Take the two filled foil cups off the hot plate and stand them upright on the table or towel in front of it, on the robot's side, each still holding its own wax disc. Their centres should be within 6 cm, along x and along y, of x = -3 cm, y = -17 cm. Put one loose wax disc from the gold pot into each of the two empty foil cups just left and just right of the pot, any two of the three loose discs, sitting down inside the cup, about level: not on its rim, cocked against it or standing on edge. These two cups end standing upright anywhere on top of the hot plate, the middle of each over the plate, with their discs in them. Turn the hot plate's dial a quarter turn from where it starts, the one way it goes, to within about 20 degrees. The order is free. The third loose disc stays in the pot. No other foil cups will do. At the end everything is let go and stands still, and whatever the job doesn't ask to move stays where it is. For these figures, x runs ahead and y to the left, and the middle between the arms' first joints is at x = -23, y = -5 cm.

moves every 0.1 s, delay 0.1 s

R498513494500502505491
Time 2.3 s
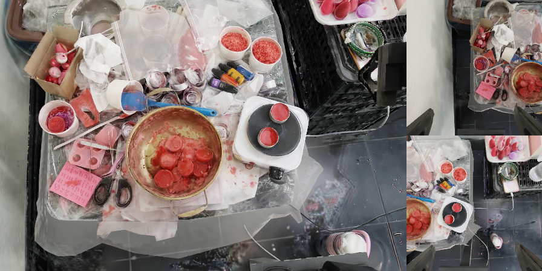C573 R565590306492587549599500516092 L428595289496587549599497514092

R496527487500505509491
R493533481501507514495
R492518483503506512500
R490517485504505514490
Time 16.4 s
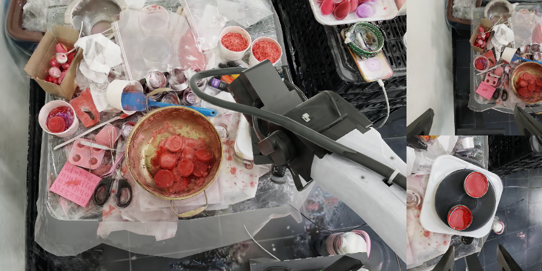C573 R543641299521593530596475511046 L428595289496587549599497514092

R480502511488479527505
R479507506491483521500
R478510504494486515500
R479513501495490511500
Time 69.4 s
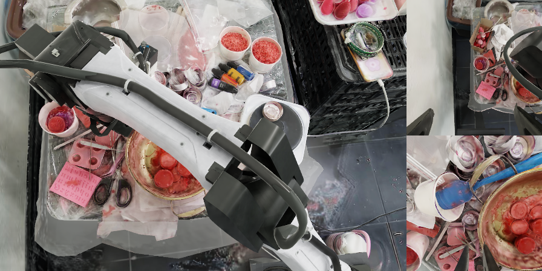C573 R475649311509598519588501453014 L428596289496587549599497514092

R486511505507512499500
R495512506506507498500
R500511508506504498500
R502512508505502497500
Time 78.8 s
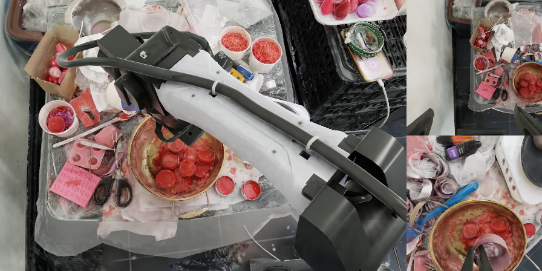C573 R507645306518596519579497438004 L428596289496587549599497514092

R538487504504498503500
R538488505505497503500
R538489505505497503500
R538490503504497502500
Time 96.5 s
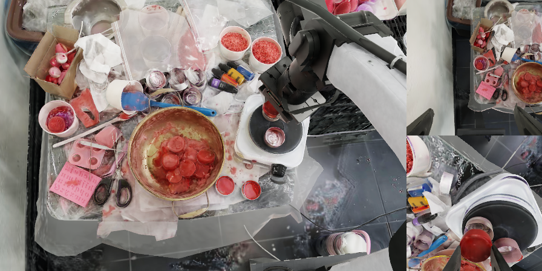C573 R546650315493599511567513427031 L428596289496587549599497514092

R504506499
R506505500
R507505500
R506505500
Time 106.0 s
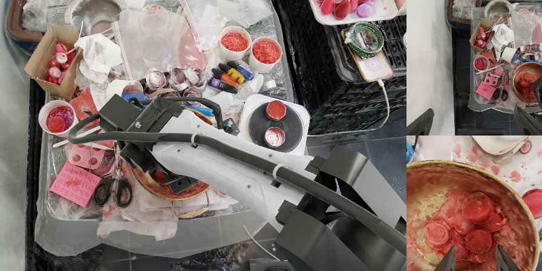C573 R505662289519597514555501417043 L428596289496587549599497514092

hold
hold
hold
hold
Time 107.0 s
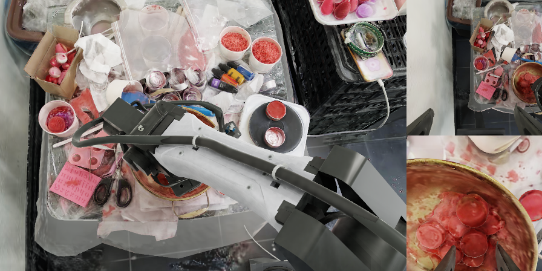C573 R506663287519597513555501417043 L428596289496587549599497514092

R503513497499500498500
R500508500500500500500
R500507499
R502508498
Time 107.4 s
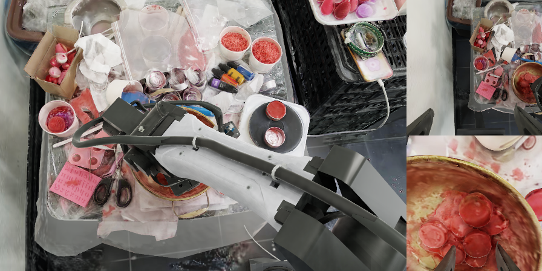C573 R506664288517597514555502417043 L428596289496587549599497514092

R502508498
R502508498
R502507498
R502508498
R503507498
R504507497
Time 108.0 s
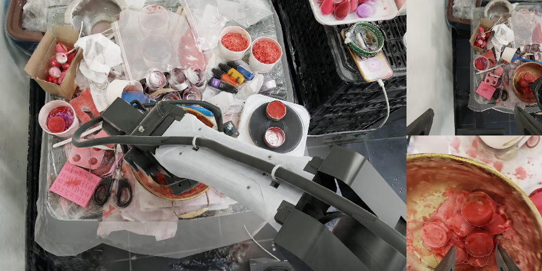C573 R505664288516598515555503417043 L428596289496587549599497514092

R504507496499500497500
R503506497
R502505498
R502504498
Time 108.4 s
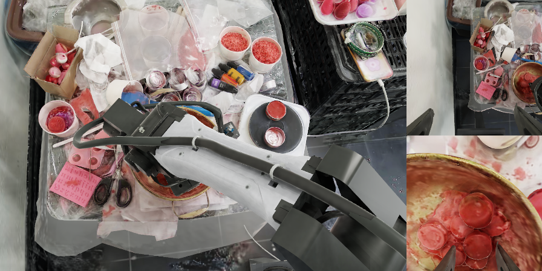C573 R506665288517597514555502417043 L428596289496587549599497514092

R501502499
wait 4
R501501501
hold
R501501501500500500495
R501501501500500500495
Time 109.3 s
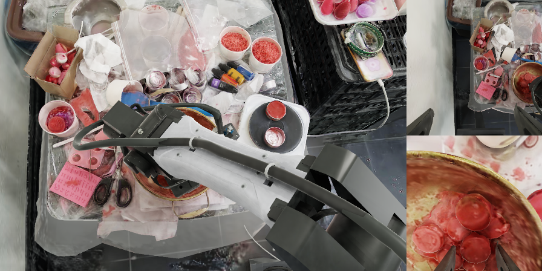C573 R506666288519597514555501417042 L428596289496587549599497514092

R501501501500500500495
hold
hold
hold
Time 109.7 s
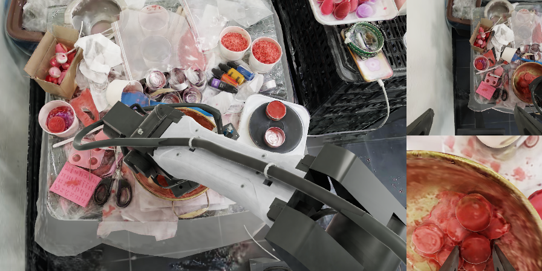C573 R506666288519597514555501417036 L428596289496587549599497514092

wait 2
R501500501500500500495
R501500500500500500495
R501500501500500500494
R501499501500501500494
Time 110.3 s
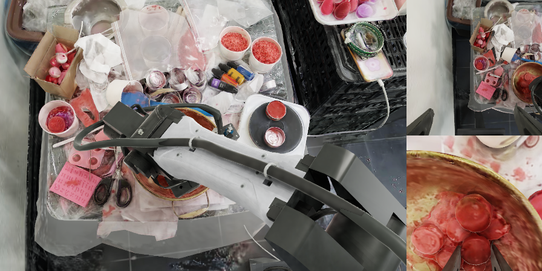C573 R506666288519597514555501417031 L428596289496587549599497514092

R501499500500500500495
R500499500500500500495
R500499500500500500507
hold
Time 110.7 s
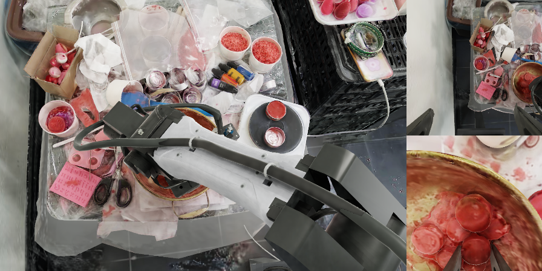C573 R506666288519597514555501417030 L428596289496587549599497514092

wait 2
R496490503501500502500
R492481506503500504500
R491471506503500504500
R491462506503500505500
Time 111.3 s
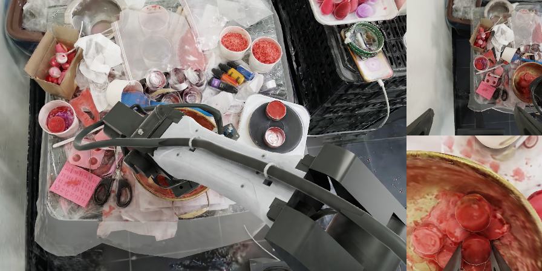C573 R506665287519597513555500417030 L428596289496587549599497514092

R496448510504499508500
R501436513504499510500
R514446515503497511500
R523462515502495512500
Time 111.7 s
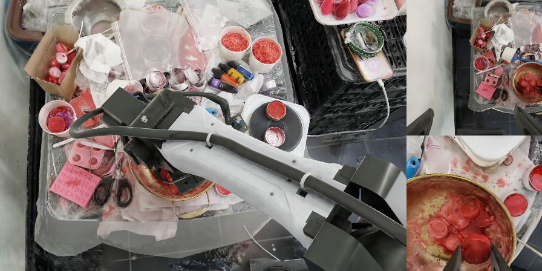C573 R509653288518597514555501417030 L428596289496587549599497514092

R531477509499494509500
R536484505497492508500
R534484507498491509500
R529483507499491509500
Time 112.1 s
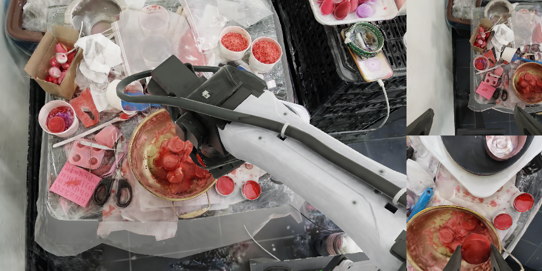C573 R521647292511598513556505417030 L428596289496587549599497514092

R528481508499490510500
R530482508499489510500
R529483507499490509500
R527485506500489509500
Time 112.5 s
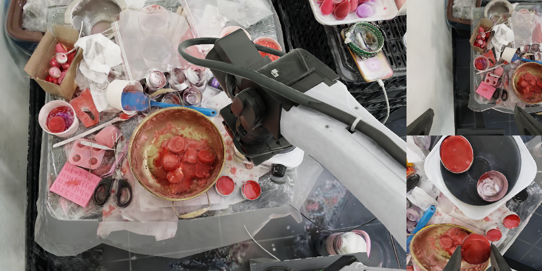C573 R533644297504599513559508420030 L428596289496587549599497514092

R524488504499489509500
R523490503499490509500
R514491501500491508500
R506498500500492506500
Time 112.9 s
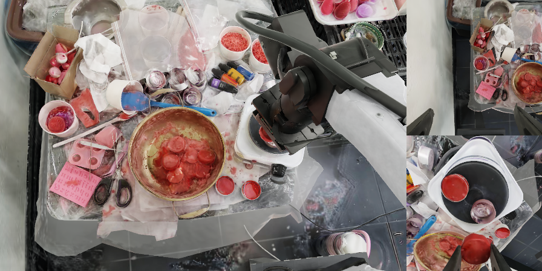C573 R543642300498599512562511423030 L428596289496587549599497514092

R501503499500494505500
R500506498500496504500
R499505501501497504500
R499505501500497503500
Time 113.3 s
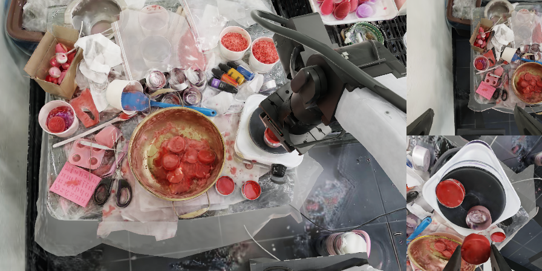C573 R545644300495599510566511425030 L428596289496587549599497514092

R499505502500498503500
R499506502500498503500
R499508501499499503500
R499506500499499503500
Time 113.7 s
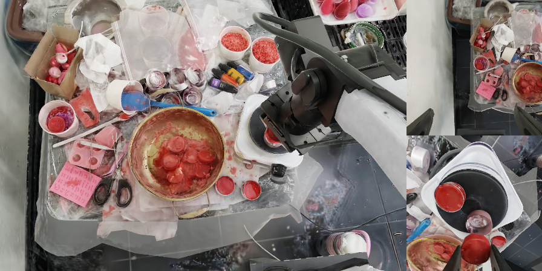C573 R546646301495599511567512427030 L428596289496587549599497514092

R498503500
R497501500
R497500501
R497500500
R497500500
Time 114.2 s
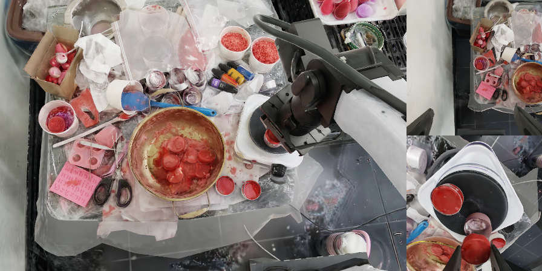C573 R546647301495599510567511427030 L428596289496587549599497514092

R498500500
hold
hold
hold
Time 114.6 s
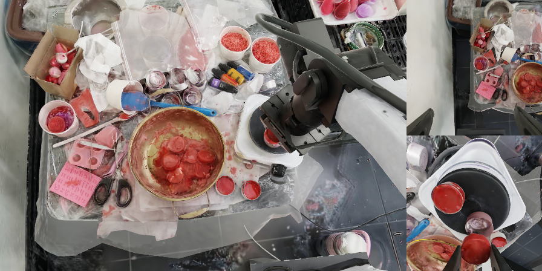C573 R545647301492599510567513427030 L428596289496587549599497514092

hold
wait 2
R501506501
R503511502
R503510500498500499500
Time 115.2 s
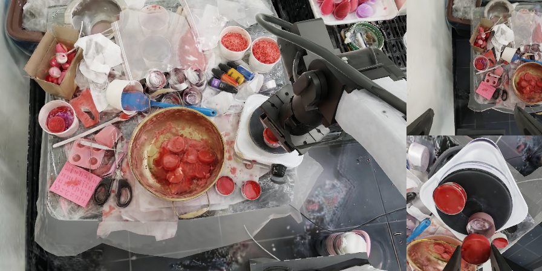C573 R545648301492599511567514427030 L428596289496587549599497514092

R503509499
R503508500
R503506500
R504504500
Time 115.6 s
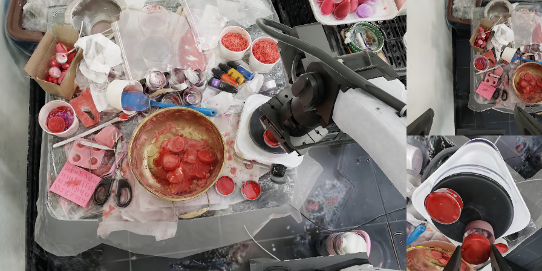C573 R546651301492599509567512427030 L428596289496587549599497514092

R506503502
R507503502
R506503501
R505502501
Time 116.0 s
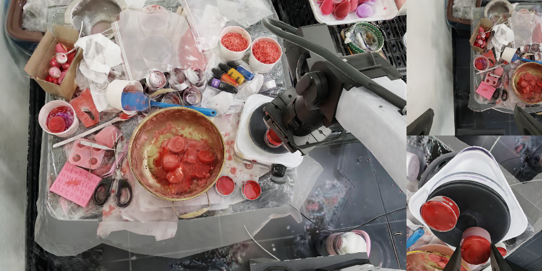C573 R548652302492599509567512426030 L428596289496587549599497514092

R504501502501499500500
R503500501
hold
hold
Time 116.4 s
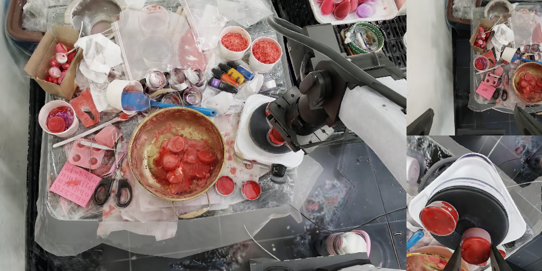C573 R549653303492599510567513427030 L428596289496587549599497514092

hold
R501500499500500500517
R501500499500500500517
R502500498500500499510
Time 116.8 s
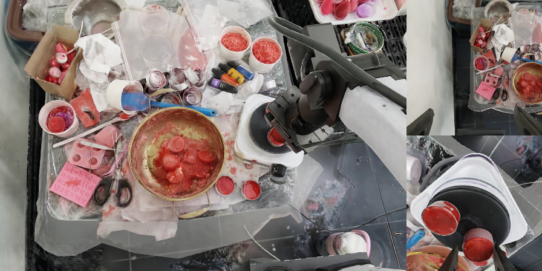C573 R549653303491599510567514427042 L428596289496587549599497514092

R502501498
R501501498
R501500498
R501490502502500499500
R500480507504500500500
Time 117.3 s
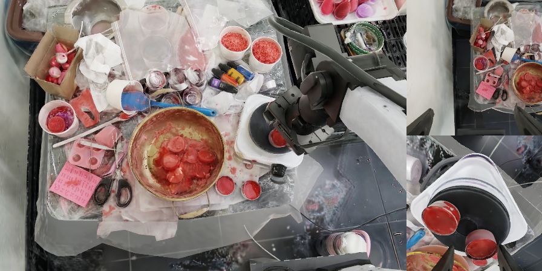C573 R549653303491599510567514427047 L428596289496587549599497514092

R499470508505500500500
R498461512507500501500
R496454514508497498506
R494453512507493494506
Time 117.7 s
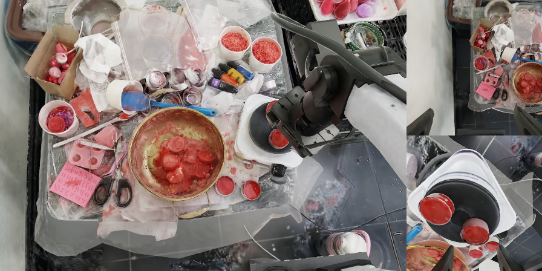C573 R550648300493599507567510427049 L428596289496587549599497514092

R498459510505492491509
R500464507503491490507
R501475508503494493500
R498484511505496496500
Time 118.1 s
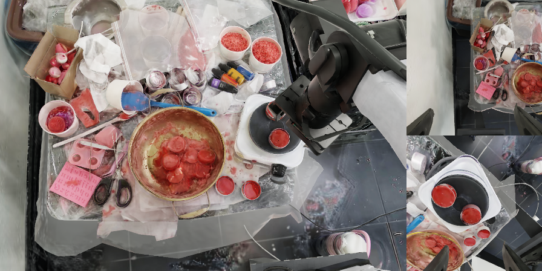C573 R551637300500600505572503431059 L428596289496587549599497514092

R496491511504497498500
R495492510504497499500
R494492510504498499500
R494492510503498499500
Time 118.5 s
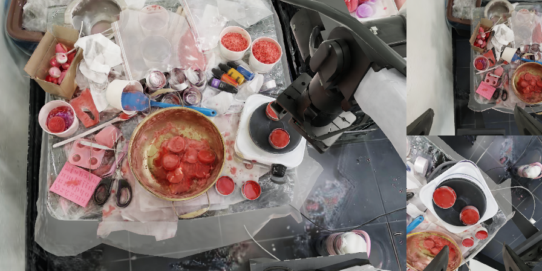C573 R551636300503600506573502432059 L428596289496587549599497514092

R495493508
R498496504
R499498501
hold
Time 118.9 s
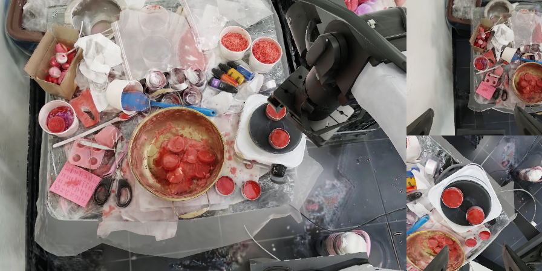C573 R550634302504600508575503433059 L428596289496587549599497514092

hold
hold
hold
hold
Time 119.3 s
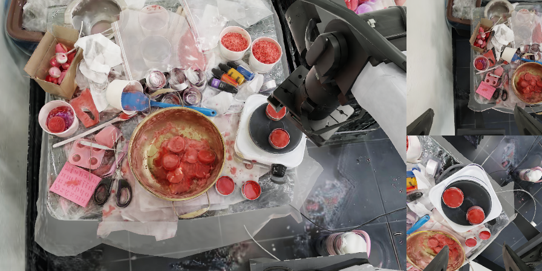C573 R550634302504600508575503434059 L428596289496587549599497514092

hold
hold
hold
hold
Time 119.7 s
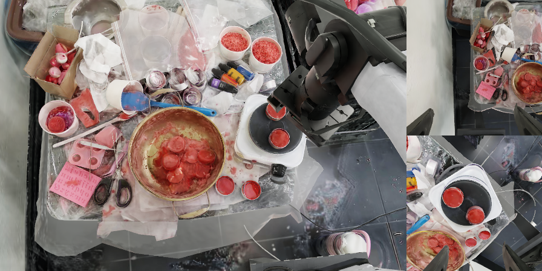C573 R550634302504600508575503434059 L428596289496587549599497514092

hold
hold
hold
hold
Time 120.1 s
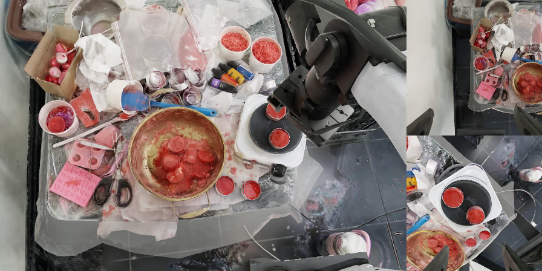C573 R550634302504600508575503434059 L428596289496587549599497514092

hold
hold
hold
hold
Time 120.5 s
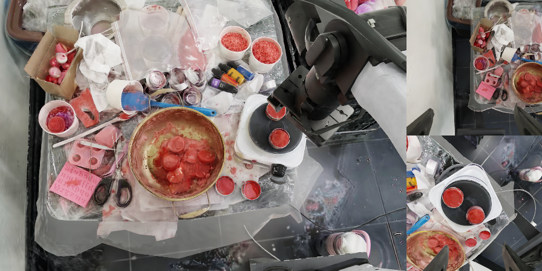C573 R550634302504600508575503433059 L428596289496587549599497514092

done
